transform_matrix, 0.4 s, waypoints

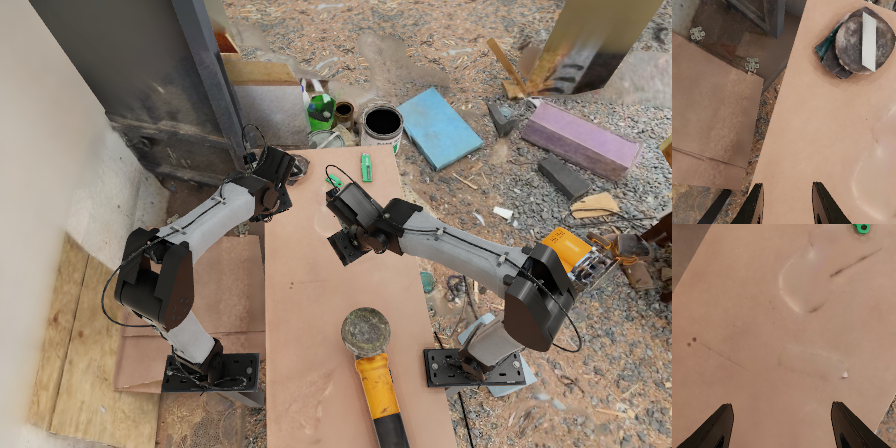R 248 -26 148, 36 25 -90, 56 -83 -1, 66. L 369 168 120, 47 13 -87, 36 -93 6, 33. Camera -167 -8 967, 49 1 -87, -2 -100 -2
right matrix: 0.743 0.563 0.362 0.248 0.503 -0.827 0.252 -0.026 0.441 -0.005 -0.898 0.148; gripper: 0.066
left matrix: 0.805 0.359 0.472 0.369 0.341 -0.931 0.128 0.168 0.485 0.058 -0.872 0.120; gripper: 0.033

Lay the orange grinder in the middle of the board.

right matrix: 0.792 0.447 0.416 0.151 0.399 -0.894 0.202 -0.045 0.462 0.006 -0.887 0.162; gripper: 0.072
left matrix: 0.806 0.358 0.471 0.369 0.339 -0.932 0.127 0.168 0.485 0.057 -0.873 0.119; gripper: 0.034
